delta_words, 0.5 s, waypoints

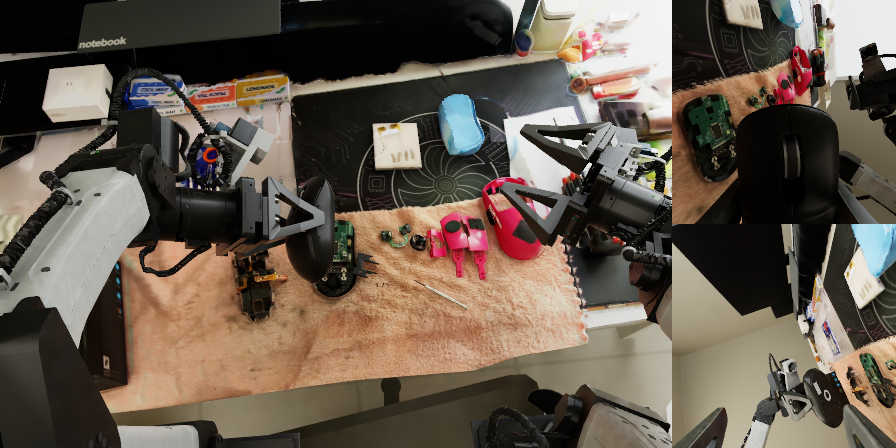R 165 514 292, -80 12 59, -7 95 -29, 80. L -78 560 248, 86 50 11, 52 -85 -12, 60. Camera 692, -6 91 40, 100 7 0

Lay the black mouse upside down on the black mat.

R left 69 down 1 away 8 tipaway 2 ccw 10 open 5 L left 3 up 26 away 68 tipnear 8 ccw 13 tipright 20 close 5
